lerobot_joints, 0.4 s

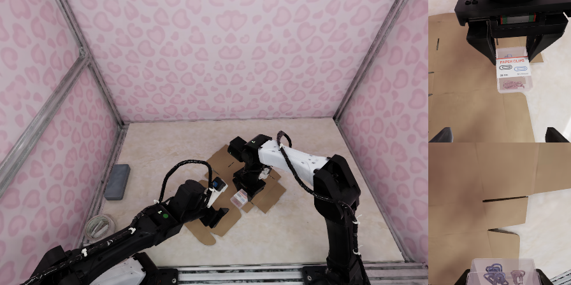R joints 40 117 95 -71 -11 90, 269 -35 86, -17 11 -98, -76 -65 5, 50. L joints -45 58 30 -9 6 5, 213 68 139, 48 -62 -62, -79 -61 0, 79. Camera -131 72 866, 64 1 -76, -1 -100 -2
{"right_j1.pos": 39.8, "right_j2.pos": 117.1, "right_j3.pos": 95.4, "right_j4.pos": -70.9, "right_j5.pos": -10.6, "right_j6.pos": 89.8, "right_grip.pos": 53, "left_j1.pos": -44.9, "left_j2.pos": 58.3, "left_j3.pos": 29.8, "left_j4.pos": -9.2, "left_j5.pos": 5.5, "left_j6.pos": 4.9, "left_grip.pos": 84}

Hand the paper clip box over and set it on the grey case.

{"right_j1.pos": 40.0, "right_j2.pos": 115.1, "right_j3.pos": 95.5, "right_j4.pos": -70.5, "right_j5.pos": -11.5, "right_j6.pos": 91.3, "right_grip.pos": 9, "left_j1.pos": -51.2, "left_j2.pos": 59.0, "left_j3.pos": 29.3, "left_j4.pos": -4.9, "left_j5.pos": -0.3, "left_j6.pos": 0.4, "left_grip.pos": 83}
